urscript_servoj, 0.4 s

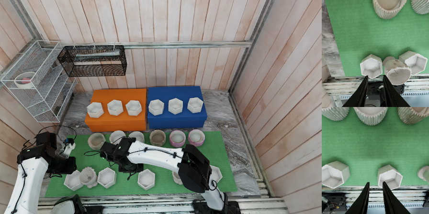R joints 70 118 102 -71 10 67, 171 62 104, 17 -1 -99, 1 -100 2, 30. L joints 18 58 49 -71 5 20, 169 347 120, 17 -2 -98, -4 -100 1, 30. Camera -120 -64 885, 64 -1 -77, -3 -100 -1
servoj([1.2154, 2.0565, 1.7811, -1.2476, 0.1715, 1.1755]) # right
rq_move(171) # right
servoj([0.3224, 1.0160, 0.8474, -1.2385, 0.0816, 0.3493]) # left
rq_move(172) # left

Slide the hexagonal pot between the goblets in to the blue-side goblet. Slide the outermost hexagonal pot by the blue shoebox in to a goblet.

servoj([1.1237, 1.8539, 1.5476, -1.1803, 0.1577, 1.0436]) # right
rq_move(170) # right
servoj([0.0842, 1.0655, 0.9137, -1.2492, 0.0256, 0.0875]) # left
rq_move(170) # left
